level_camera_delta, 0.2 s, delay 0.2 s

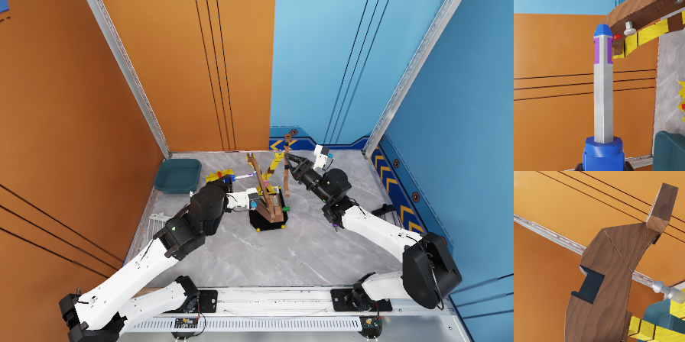R 102 536 510, -65 -16 74, 20 91 37, 30. L -99 527 407, 18 25 95, -2 97 -25, 22. Camera 876, -1 76 64, 100 1 0

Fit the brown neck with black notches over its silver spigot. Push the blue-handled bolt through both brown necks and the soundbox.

R486479462503490517470 L502510443525506494478
